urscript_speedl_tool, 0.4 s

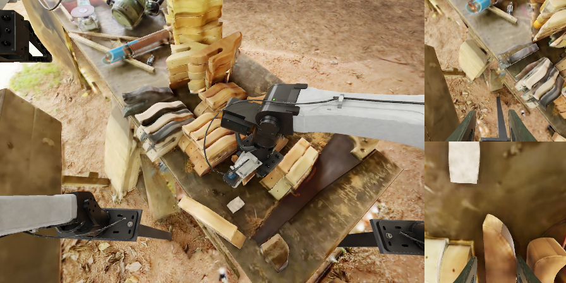R 105 520 194, -4 99 -13, -68 7 73, 43. L -352 249 329, 0 88 48, 100 1 -1, 38. Camera 556, -2 88 48, 100 2 0

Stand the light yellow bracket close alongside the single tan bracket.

speedl(in_tool([0.100, -0.007, -0.160, -0.24, 0.10, 0.31]), a=5) # right
rq_move(136) # right
speedl(in_tool([0.000, 0.000, 0.000, 0.00, 0.00, 0.00]), a=5) # left
rq_move(152) # left
